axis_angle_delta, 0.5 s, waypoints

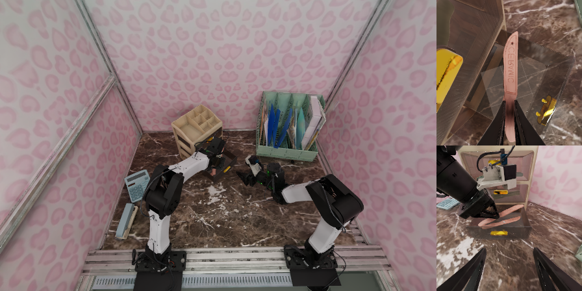R 374 -60 110, 66 70 -28, 73 -69 -1, 75. L 434 75 80, 49 -13 -86, -34 -94 -5, 16. Camera -119 63 884, 64 0 -77, -1 -100 -1

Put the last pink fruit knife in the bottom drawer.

right position: -0.1 0.0 -0.1; rotation: 0.02 -0.49 0.87 0.8; gripper: 7.6
left position: -0.2 -0.2 -2.6; rotation: -0.17 0.95 -0.27 8.7; gripper: 1.3
